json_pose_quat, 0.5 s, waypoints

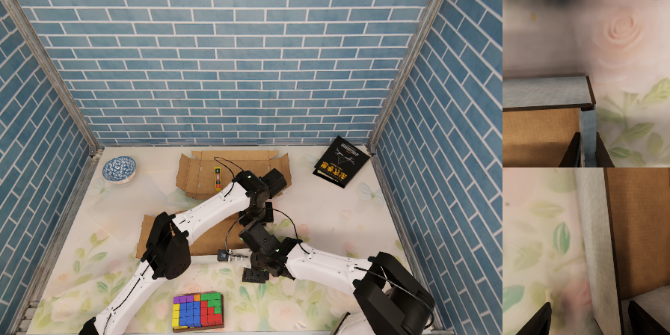R 223 -59 49, 31 36 -88, 95 -8 30, 70. L 347 -89 51, 14 -6 -99, 3 -100 7, 12. Camera -119 -62 895, 64 -1 -77, -1 -100 0
{"right": {"position": [0.223, -0.059, 0.049], "rotation": [0.021, -0.694, -0.677, -0.244], "gripper": 0.070}, "left": {"position": [0.347, -0.089, 0.051], "rotation": [0.033, 0.997, 0.017, 0.068], "gripper": 0.012}}

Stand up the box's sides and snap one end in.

{"right": {"position": [0.228, -0.053, 0.056], "rotation": [0.021, -0.691, -0.674, -0.262], "gripper": 0.071}, "left": {"position": [0.350, -0.086, 0.045], "rotation": [0.017, 0.997, 0.020, 0.074], "gripper": 0.000}}
